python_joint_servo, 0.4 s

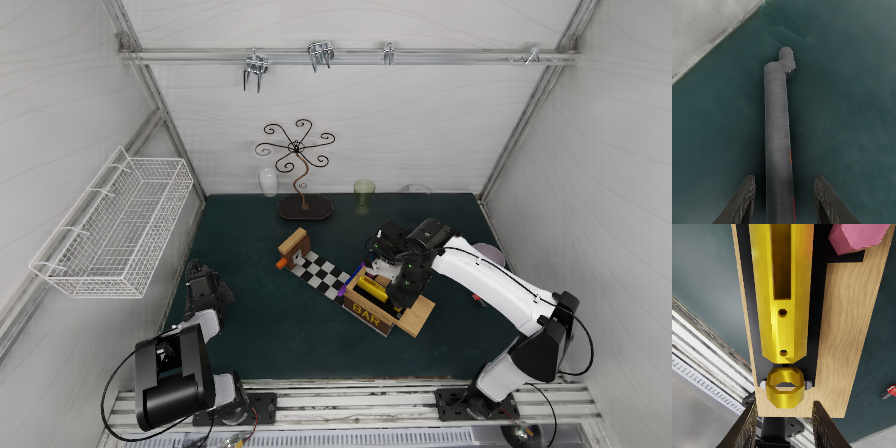R joints 45 93 93 -90 0 -7, 201 -113 201, -1 0 -100, 78 -63 -1, 40. L joints 19 77 23 9 -6 -16, 302 421 39, 63 31 -71, 54 -83 11, 41. Camera -135 66 887, 64 -2 -76, -2 -100 1
right.servo_j([0.787, 1.616, 1.617, -1.576, -0.001, -0.128])
right.gripper.move(0.040)
left.servo_j([0.324, 1.341, 0.403, 0.155, -0.104, -0.271])
left.gripper.move(0.041)

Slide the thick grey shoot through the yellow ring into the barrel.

right.servo_j([0.787, 1.616, 1.619, -1.571, -0.001, -0.128])
right.gripper.move(0.039)
left.servo_j([0.323, 1.344, 0.400, 0.190, -0.151, -0.290])
left.gripper.move(0.040)
